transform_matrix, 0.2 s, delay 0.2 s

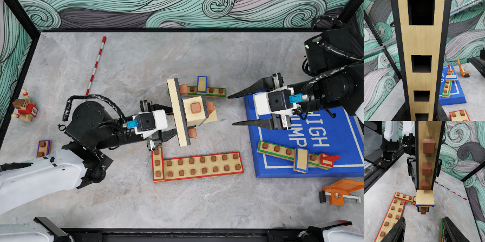R 241 -99 284, -3 94 -34, 89 18 43, 51. L 238 -4 251, 17 -98 8, -91 -19 -38, 31. Camera -3 7 717, 45 0 -89, 0 -100 0
right matrix: -0.463 0.886 -0.031 0.241 0.290 0.184 0.939 -0.099 0.838 0.426 -0.342 0.284; gripper: 0.051
left matrix: -0.389 -0.906 0.165 0.238 0.014 -0.185 -0.983 -0.004 0.921 -0.380 0.085 0.251; gripper: 0.031

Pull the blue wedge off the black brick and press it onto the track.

right matrix: -0.454 0.890 -0.039 0.239 0.281 0.184 0.942 -0.099 0.846 0.417 -0.334 0.286; gripper: 0.052
left matrix: -0.413 -0.897 0.154 0.235 0.026 -0.180 -0.983 -0.005 0.910 -0.403 0.098 0.256; gripper: 0.018
